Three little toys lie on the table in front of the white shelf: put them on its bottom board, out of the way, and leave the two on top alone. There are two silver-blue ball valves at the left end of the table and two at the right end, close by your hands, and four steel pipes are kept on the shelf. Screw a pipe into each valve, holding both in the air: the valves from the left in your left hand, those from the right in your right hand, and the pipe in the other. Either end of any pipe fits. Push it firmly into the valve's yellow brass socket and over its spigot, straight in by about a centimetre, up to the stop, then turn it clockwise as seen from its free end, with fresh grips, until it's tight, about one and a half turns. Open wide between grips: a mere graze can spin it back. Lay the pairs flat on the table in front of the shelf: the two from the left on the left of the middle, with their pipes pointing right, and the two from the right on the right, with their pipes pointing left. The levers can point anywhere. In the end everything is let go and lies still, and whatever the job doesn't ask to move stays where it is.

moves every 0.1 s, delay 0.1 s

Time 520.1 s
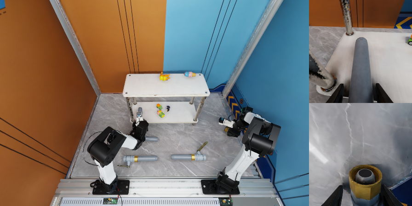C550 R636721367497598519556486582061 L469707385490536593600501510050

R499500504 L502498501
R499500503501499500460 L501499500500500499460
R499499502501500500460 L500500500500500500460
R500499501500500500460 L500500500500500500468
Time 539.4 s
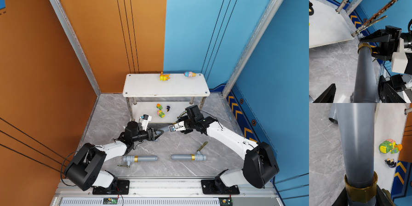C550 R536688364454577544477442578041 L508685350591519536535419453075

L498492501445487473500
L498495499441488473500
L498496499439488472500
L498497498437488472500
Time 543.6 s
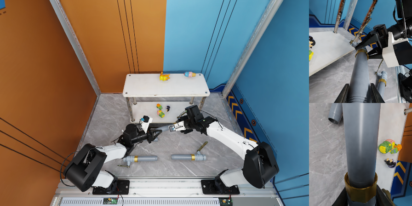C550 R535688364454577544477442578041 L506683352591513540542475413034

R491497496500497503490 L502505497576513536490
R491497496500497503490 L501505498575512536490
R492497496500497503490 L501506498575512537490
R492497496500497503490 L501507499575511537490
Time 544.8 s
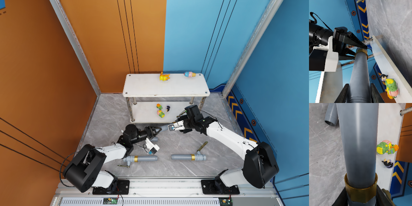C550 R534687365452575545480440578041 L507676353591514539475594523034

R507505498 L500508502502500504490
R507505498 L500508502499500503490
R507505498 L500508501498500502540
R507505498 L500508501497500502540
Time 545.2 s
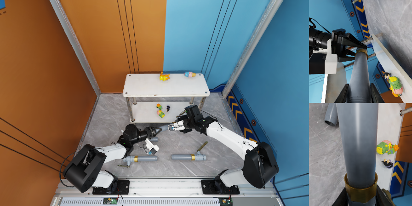C550 R534687365452575545479440577041 L507676353591515540473592528040

R507505499 L501507501497500502536
R512506502499503496490 L501504499497500501505
R514506504499505496490
R513506503499505496490
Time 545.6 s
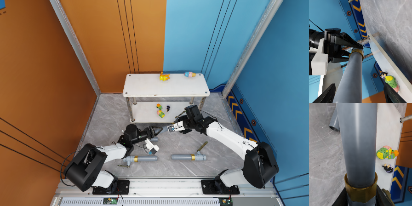C550 R532687363449575542476441577041 L506679354590518541470592525076

R511505504500505496490 L501498499
R509504504500504497490 L501498500
R506503502500503498490 L501498500479498490500
R504502501 L501498499458494480500
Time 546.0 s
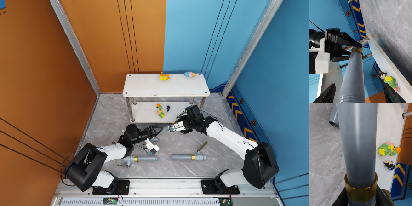C550 R535688364452576543477442578041 L507679354590518541472593522076

R502502500 L500499499440491473500
L500500499431490469500
L500499499427489467500
L500498499425489466500
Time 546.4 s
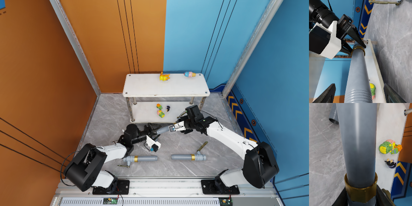C550 R535688364453577543477442578041 L506681355590518540498593462076

L500498499424489465500
L500498499424488465500
L500498498424488465500
L500497499424488465500
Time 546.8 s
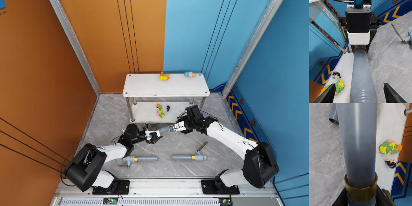C550 R535688364453577543477442578041 L506684354590517539530540413076

L500497499424488465500
L500496499424488464500
L500496499425488464500
L500495499425488464500
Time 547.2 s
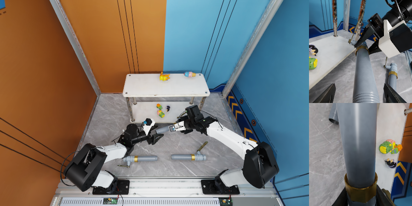C550 R535688364453577543478442578041 L507686351590517540543460419076

L500495499425488465500
L500495500426488465500
L500495500426488465500
L500495500426488464500
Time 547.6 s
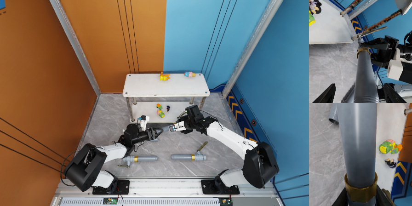C550 R535688364453577543478442578041 L508685349590516541528407477076

L500495500426488464500
L500495500426488464500
L500495500448492474500
L500495500469496484500
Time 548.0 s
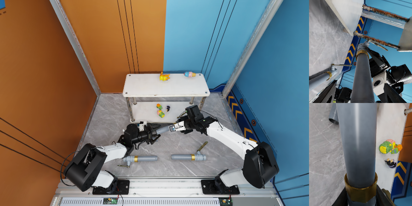C550 R535688364453577543478442578041 L509682348589517542496411546076

L500495499486498491460
L501495499494500495460
L501496499498500497472
L500495500501501498492
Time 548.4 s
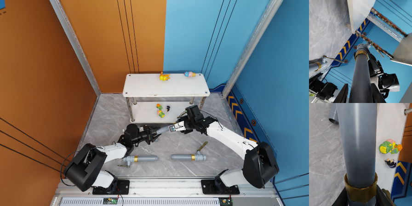C550 R536688364453577543478442579041 L509681348589517542489419557034

L500496500502501499495
L500496500502501499495
L501496499502501499495
L501496499502501499505
L501496499
L501496499
L501496499
L501497499
L501496499
L501497499
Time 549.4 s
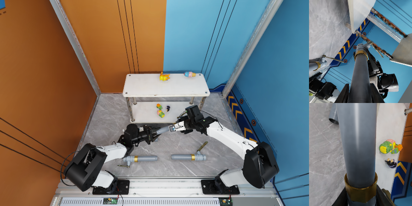C550 R536688364453577543478442579041 L509681348589517542488419557034

L500497499
L500497499
L500498499
L501498499
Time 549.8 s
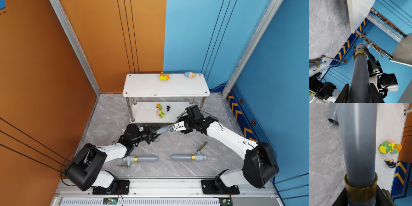C550 R535688364453577544478442578041 L509681348589516542488419557034

L501498499
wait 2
R498499498 L500499500522504509500
R495498497500499501490 L500499500543507518500
R494498497500498501490 L500499500561510526500
R492497496 L500500499569511531500
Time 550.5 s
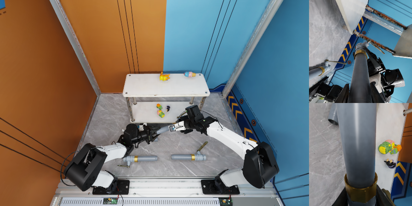C550 R535688364452576543478442578041 L509682348590515541505403524034

R492497496 L500501499574511533500
R493497497 L500501499576512534500
R493497497 L501502499576512535500
R493497497 L501503499577512535500
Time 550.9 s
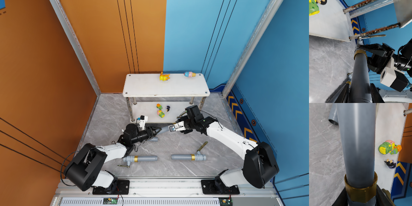C550 R535688364453577544478442578041 L508683350591513540530413461034

R493497497 L500504499577511536500
R493497497 L500504499577511536500
R493496497 L500505499576511536500
R494496498500498502490 L500506499576510536500
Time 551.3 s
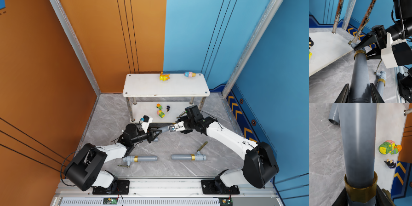C550 R535688364453577544478442578041 L507683352591513538540475412034

R494497498500498502490 L500506500576510536500
R494496498500497502490 L499507500576509536500
R494496498500497502490 L499507501576509536500
R495497498500497502490 L499507502576508536500
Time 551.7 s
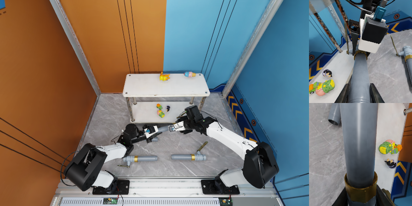C550 R535688364453577544478442578041 L506681354592513537525553419034

R495497498500497502490 L499507502576508536500
R495497498500497502490 L498507503576507536500
R498499499500498501490 L498507503576507536500
R501500499 L498507504576507536500
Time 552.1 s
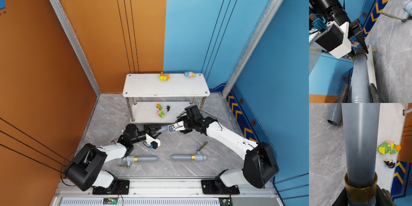C550 R534687365453576545478441578041 L507678354592515536490598485033

R503502500500500500490 L498506504555504527500
R507504500499501499490 L498507504536501518500
R507506499 L498507504520499512500
R508506498497501498490 L499506504511498508500
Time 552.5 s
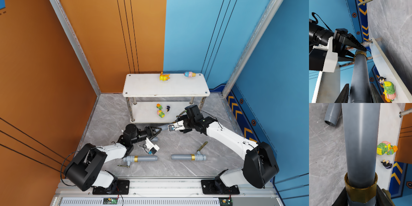C550 R534687365452575546478439576041 L507677353592515537477596519034

R508507497497501498490 L499506504507497506540
R508507497497501498490 L499506504505497506540
R511507500498503497490 L498508505501496504525
R516506506500505495490 L496510505496496503500
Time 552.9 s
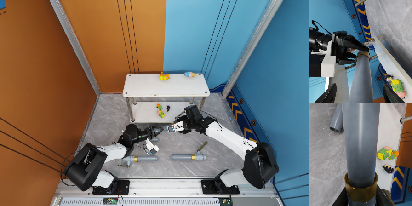C550 R531687363448575541476441577041 L508676353592513538474592530074

R517506508501506495490 L497510504494497502500
R515505507501506495490 L498510502493498502500
R513504507501505496490 L499507501494499501500
R509504504501504497490 L499504500496499500500
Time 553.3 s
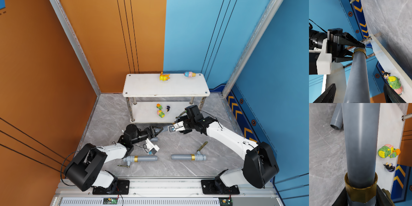C550 R534688364451576543477442578041 L507678354590517540471592527075

R504503501
R501503500
R500502499
R500502499
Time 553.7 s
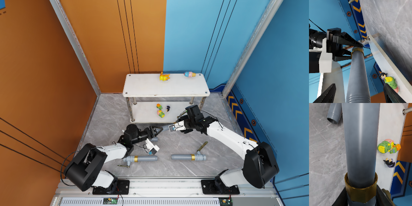C550 R536688365453577544478441578041 L507679354590518540471592525075

R500502498
R499501498
hold
R499498501
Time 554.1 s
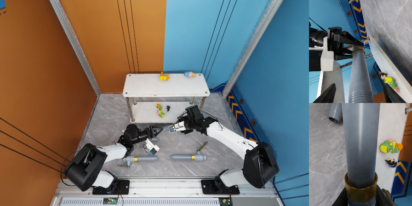C550 R536689364454577544478442578041 L507679354590518540471593524075

R499498501
R499498501
R499498501
R499498501
R499498501
R499498501 L494499497498500499500
R499498501 L489498494495500498500
R505503499498501499490 L484499491492500497500
R510508497496503497490 L482504490488500497500
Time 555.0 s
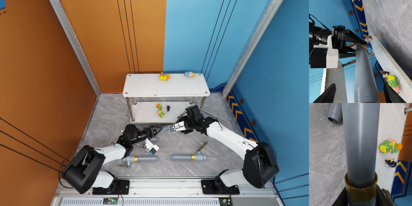C550 R536689365454577544478442578041 L504675353590514542474593525075

R520517494491507495490 L484509490487501498500
R529526490487510492490 L487511489487501498500
R537533487483512489490 L489512490488501499500
R540538483481513487490 L491512490489501499500
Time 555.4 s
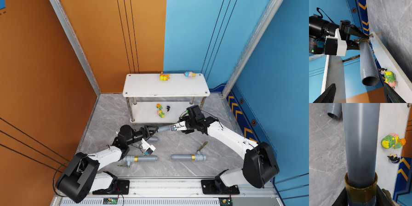C550 R541691364459580543483447583041 L500674352590514542477596518075

R540541481479513487490 L491511492490501500500
R540545479477513486490 L491511492490501500500
R541549477476513486490 L491510492490501500500
R542550475474512485490 L491511492490501499500
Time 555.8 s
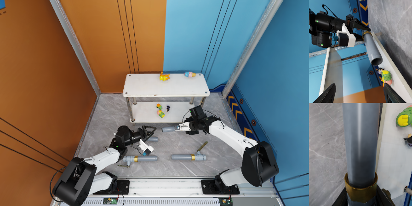C550 R551698363470588537491458590041 L497674351590514542479597514075

R542549473474512485490 L494512493491501500500
R542548472473512484490 L497513494492502501500
R537549472474509486490 L499512495493502501500
R532549472476507487490 L499511496494502501500
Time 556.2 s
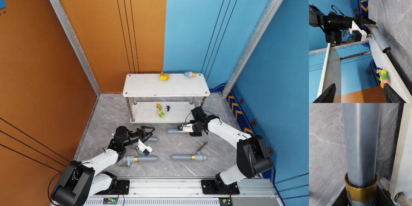C550 R561708361483595526500473596041 L496674350590514541480597510075

R524544473480504490490 L499510497495501501500
R517539472483502491490 L499510497495501501500
R513530473485500493490 L499509498496501501500
R511523475486500494490 L499508498497500501500
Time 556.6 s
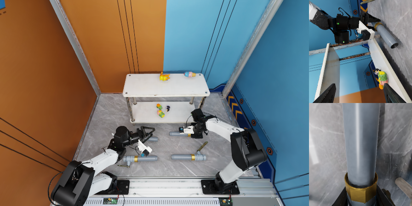C550 R564716360487597520503480598041 L495675349590516540480598508075

R511518476487500494490 L499505499
R511518475487499494490 L500504499
R511518474486499494490
R512518473486499494490
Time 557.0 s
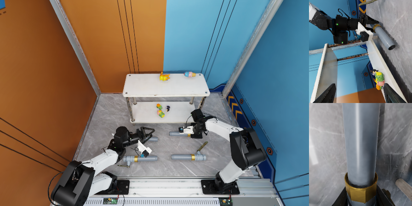C550 R564716360487597521503479598041 L495677349590517539479598506075

R511516473486499494522
R510510475488499494522
R509497479490499496520
R509488480491499496500
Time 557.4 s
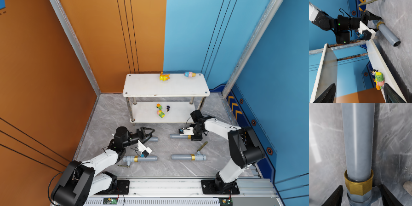C550 R565718358489598517503483598061 L495677349590517539479598506075

R509474478491499496500
R510465476491499496500
R510471474491499496500
R511477470489499495514
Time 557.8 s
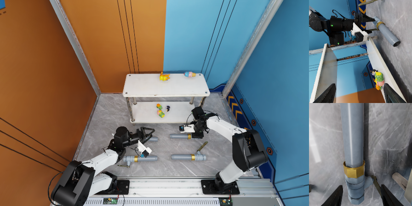C550 R565707360488597521503479598061 L495677349590517540479598506075

R512484466487499495514
R511485467488499495508
R510486470489499495500
R509489472490499495500
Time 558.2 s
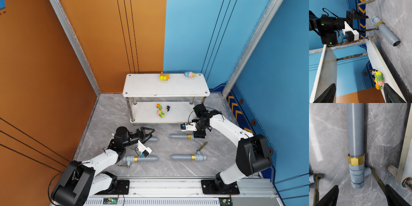C550 R566700357488597519503481598075 L495677349590517540479598506075

R509492473489499495500
R509494474490499495500
R509495475490499496500
R508495475491499496500
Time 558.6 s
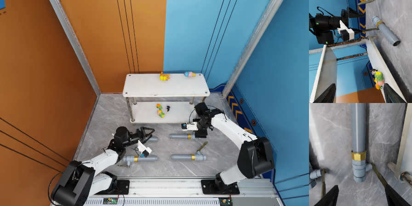C550 R566697355489598518503483598075 L495677349590517540479598506075

R508494476491499496500
R507496477491499496500
R507498478491499496500
R507501479491499496500
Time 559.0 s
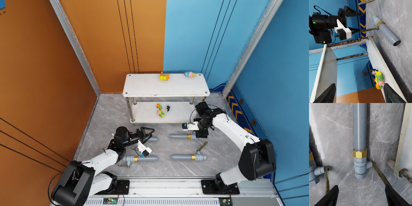C550 R566695354489598518503483598075 L495677349590517540479598506075

R507503479491499496500
R506503480492499496500
R506502481492499496500
R506502482492499496500
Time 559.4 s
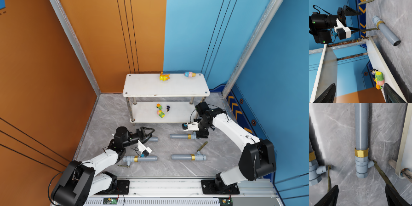C550 R567695353489598516503485599075 L495677349590517540479598506075

R505502485494499497500
R503502490495499498500
R502501494497500499500
R501501497
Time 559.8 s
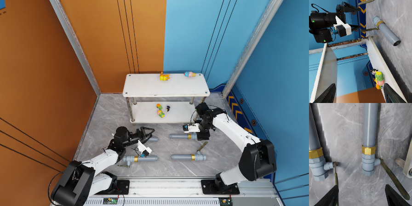C550 R568695349492599510503490599075 L495677349590517540479598506075

hold
hold
hold
hold
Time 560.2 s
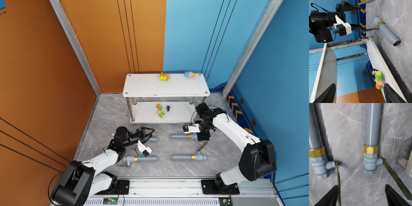C550 R568695349492599510503491600075 L495677349590517540479598506075

hold
hold
hold
hold
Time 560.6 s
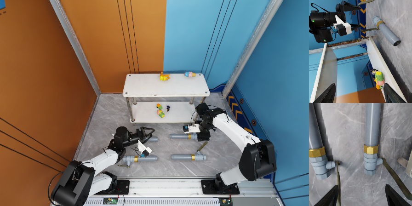C550 R568695349492599510503491600075 L495677349590517540479598506075

hold
hold
hold
hold
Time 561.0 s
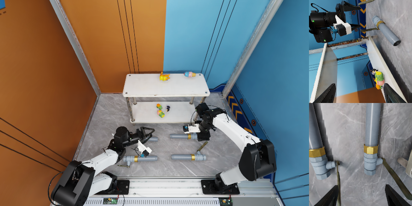C550 R568695349492599510503491600075 L495677349590517540479598506075

hold
hold
hold
hold
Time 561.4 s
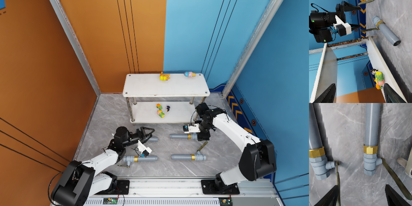C550 R568695349492599510503490599075 L495677349590517540479598506075

done
